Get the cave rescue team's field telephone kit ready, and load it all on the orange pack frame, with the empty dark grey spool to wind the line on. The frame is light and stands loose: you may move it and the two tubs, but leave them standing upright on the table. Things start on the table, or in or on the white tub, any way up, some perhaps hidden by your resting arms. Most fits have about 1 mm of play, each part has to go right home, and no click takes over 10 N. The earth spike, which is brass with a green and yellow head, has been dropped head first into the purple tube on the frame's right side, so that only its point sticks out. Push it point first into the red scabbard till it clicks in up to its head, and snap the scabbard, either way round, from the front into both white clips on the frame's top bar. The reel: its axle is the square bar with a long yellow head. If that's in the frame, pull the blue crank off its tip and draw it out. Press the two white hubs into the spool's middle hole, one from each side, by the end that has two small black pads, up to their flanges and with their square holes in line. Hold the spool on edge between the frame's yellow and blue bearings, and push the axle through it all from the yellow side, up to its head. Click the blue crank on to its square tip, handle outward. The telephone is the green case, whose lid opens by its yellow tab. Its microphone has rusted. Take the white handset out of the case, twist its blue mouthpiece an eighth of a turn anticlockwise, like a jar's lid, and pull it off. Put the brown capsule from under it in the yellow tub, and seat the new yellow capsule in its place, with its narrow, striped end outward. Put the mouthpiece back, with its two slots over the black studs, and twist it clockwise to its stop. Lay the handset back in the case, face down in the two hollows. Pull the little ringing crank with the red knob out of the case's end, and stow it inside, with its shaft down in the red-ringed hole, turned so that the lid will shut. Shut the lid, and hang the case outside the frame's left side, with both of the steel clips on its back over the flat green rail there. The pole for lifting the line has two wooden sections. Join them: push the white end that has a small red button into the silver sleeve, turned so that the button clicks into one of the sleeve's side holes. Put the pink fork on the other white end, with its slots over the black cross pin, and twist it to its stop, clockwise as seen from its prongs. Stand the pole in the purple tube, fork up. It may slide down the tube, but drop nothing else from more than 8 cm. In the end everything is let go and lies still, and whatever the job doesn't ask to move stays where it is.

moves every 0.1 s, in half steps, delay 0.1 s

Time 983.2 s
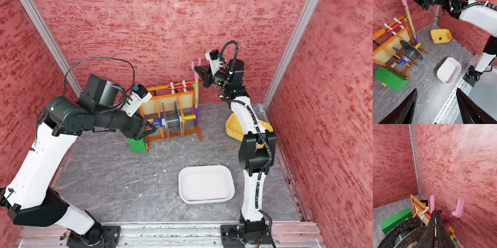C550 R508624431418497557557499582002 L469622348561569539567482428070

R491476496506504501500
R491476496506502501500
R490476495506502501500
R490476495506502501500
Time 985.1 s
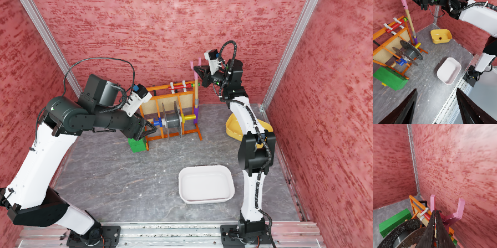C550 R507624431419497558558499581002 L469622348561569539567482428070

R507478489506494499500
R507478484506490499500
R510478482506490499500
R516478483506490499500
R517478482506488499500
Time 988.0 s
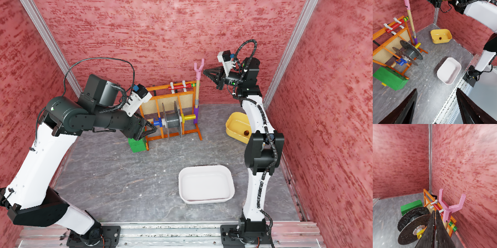C550 R517622422407499536536496593002 L469622348561569539567482428070

R503496498
R502496499
R502496499
R502496499
R502496499
R502496499
R502496499
R502496499
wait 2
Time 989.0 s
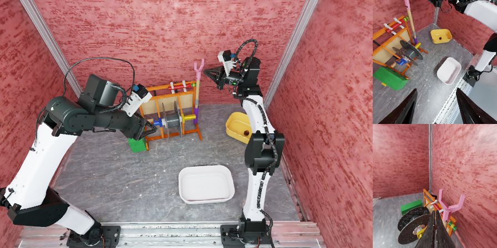C550 R518622422407499536536496593002 L469622348561569539567482428070

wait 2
R508498486500500500510
R517498473500500500510
R523502465500500500528
R525504464501500502523
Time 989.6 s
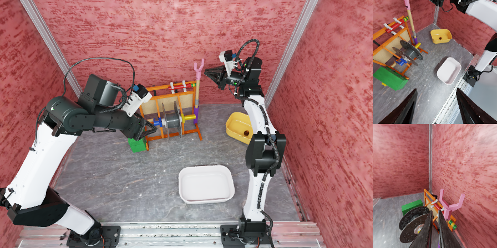C550 R519621420407499537537496593016 L469622348561569539567482428070

R519508470501500502512
R508514483
R506516487498498501526
R505518490497498502526
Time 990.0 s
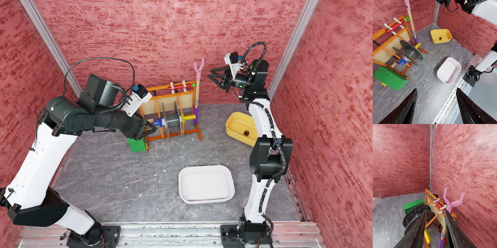C550 R523620415407498537537494593039 L469622348561569539567482428070

R509518488496498500514
R511516487
R508514490
R505516490496500500510
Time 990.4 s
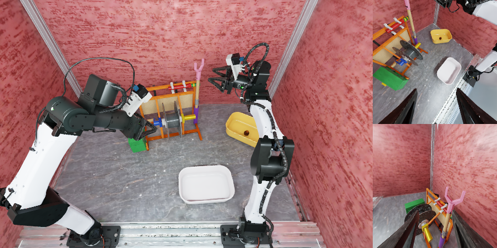C550 R524620413407498536536494593059 L469622348561569539567482428070

R506518491496500500510
R504520495496500500506
R503520498
R500520500
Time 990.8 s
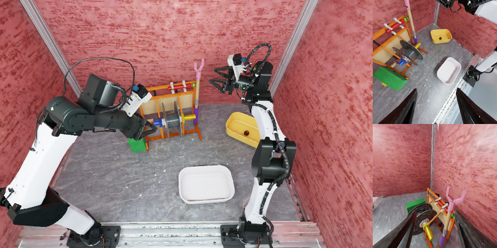C550 R525619411407498536536494593069 L469622348561569539567482428070

R498522501
R499520503
R499520503
R498518501
R498518501
R498518501
R499518503
R499518503
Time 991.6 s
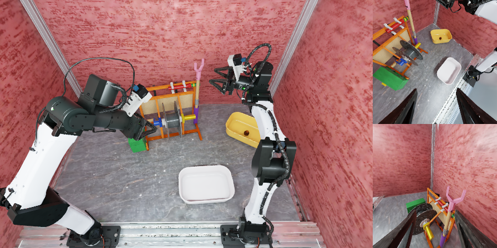C550 R525620411407499536536494593069 L469622348561569539567482428070

R499516503
R498514501
R499514503
R498514501
R498514501
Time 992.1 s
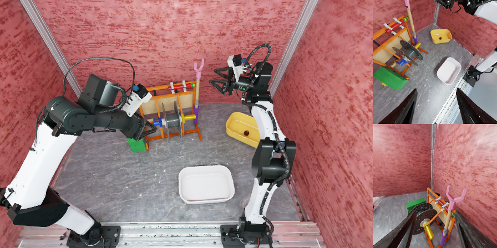C550 R525620411407499536536495593069 L469622348561569539567482428070

R498512501
R498512501
R498510501
R498510501
R498510501
R498510501
R498510501
R498510501
R498506501
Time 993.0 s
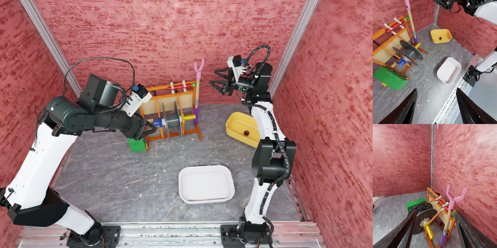C550 R525621411407499536536495593069 L469622348561569539567482428070

hold
hold
hold
hold
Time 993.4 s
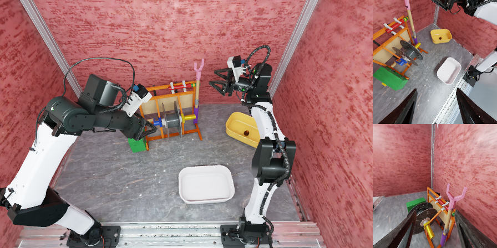C550 R525622411407499536536495593069 L469622348561569539567482428070

hold
hold
hold
hold
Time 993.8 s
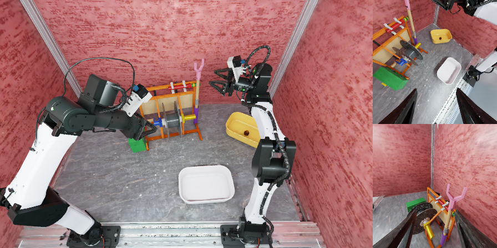C550 R525621411407499536536495593069 L469622348561569539567482428070

hold
hold
hold
hold
